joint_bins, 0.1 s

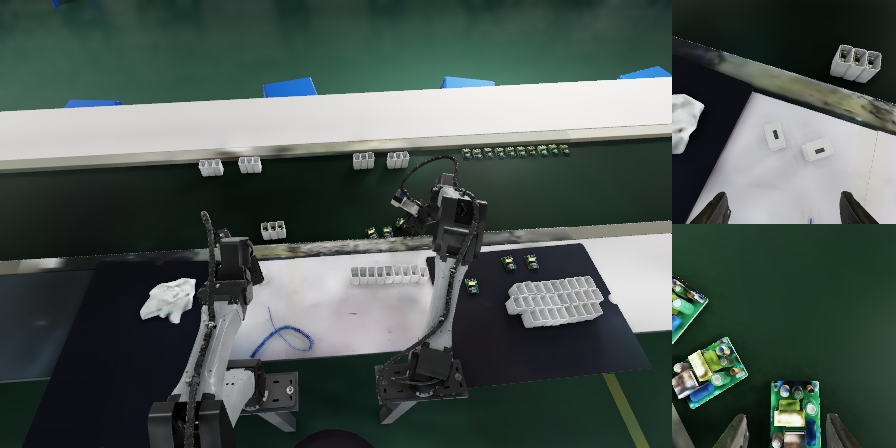R joints -18 144 102 -39 -34 -71, 498 -258 1, 30 50 -81, 84 -54 -2, 48. L joints -2 55 34 -30 -14 -16, 269 232 178, 62 22 -75, 33 -94 -1, 66. Camera -157 8 984, 56 -3 -83, -7 -100 -1

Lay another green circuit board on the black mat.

128 128 128 128 128 128 122 128 128 128 128 128 128 183
